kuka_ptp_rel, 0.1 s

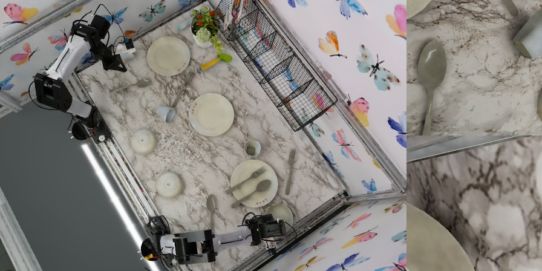R joints -26 111 69 -24 -5 81, 399 -469 35, 41 -6 -91, -88 23 -42, 10. L joints 35 81 71 -79 33 45, 240 365 190, 31 -43 -85, -23 -90 37, 0. Camera 197 -303 1445, 13 20 -97, 84 -54 0

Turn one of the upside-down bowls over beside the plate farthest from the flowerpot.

R: PTP_REL {A1 -0.02, A2 -0.07, A3 -0.04, A4 -0.02, A5 0.01, A6 0.00}
R: GRIP(0.0)
